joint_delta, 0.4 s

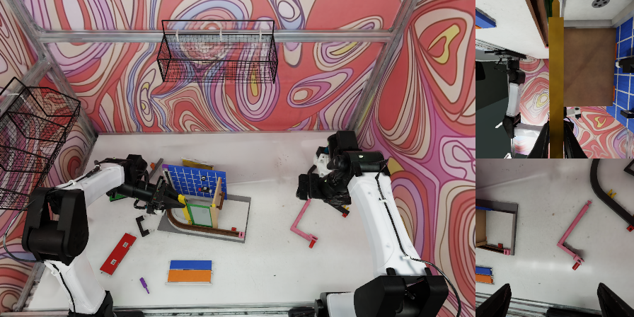R joints 1 79 81 -76 -9 4, 277 -278 222, 29 18 -94, -2 -98 -19, 85. L joints -7 108 74 -65 69 -80, 299 108 157, -15 -93 -35, 99 -17 1, 12. Camera -120 -59 872, 64 -1 -77, -1 -100 0

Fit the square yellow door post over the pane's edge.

R500500500500500500501 L500501496510468494488
